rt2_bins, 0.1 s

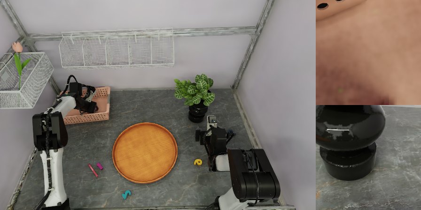R 384 -314 81, 92 -3 -39, -2 -100 5, 94. L 591 316 19, 48 -18 -86, -32 -95 2, 40. Camera -121 -68 876, 64 0 -76, -2 -100 -2

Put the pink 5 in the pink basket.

0 128 128 128 128 128 128 0 130 127 125 128 127 128 160
